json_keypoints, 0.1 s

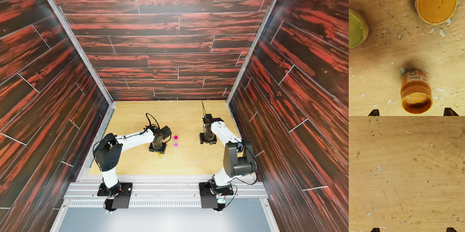R 269 -276 88, -1 -1 -100, 0 -100 1, 55. L 224 54 56, -2 1 -100, -22 -98 -1, 56. Camera -112 -56 884, 62 0 -79, 0 -100 0
{"right": {"points": [270.1, -274.8, 208.2, 269.4, -237.8, 87.9, 269.3, -313.3, 88.4]}, "left": {"points": [226.1, 52.4, 175.5, 215.8, 16.7, 55.2, 232.2, 90.8, 55.8]}}

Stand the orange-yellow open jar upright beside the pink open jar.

{"right": {"points": [270.2, -274.8, 208.1, 269.6, -237.7, 87.9, 269.5, -313.3, 88.3]}, "left": {"points": [222.5, 45.6, 141.6, 211.8, 10.0, 21.5, 228.1, 83.7, 21.9]}}
